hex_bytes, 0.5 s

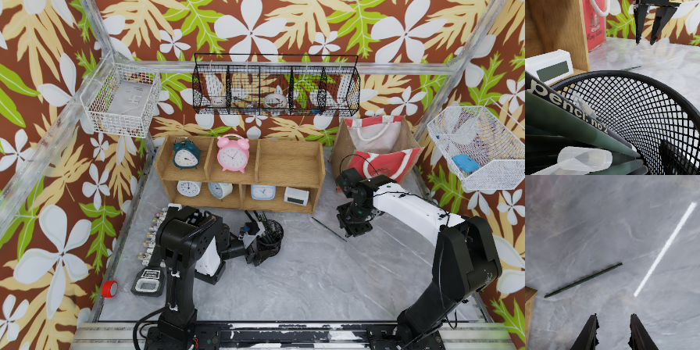R 279 788 421, -3 100 5, 37 5 -93, 30. L 30 825 406, 92 19 35, 35 -1 -94, 83. Camera 872, 1 77 64, 100 -1 0

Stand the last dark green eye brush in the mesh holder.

81176A87C7F0799AEAAE18008008008008008002C6
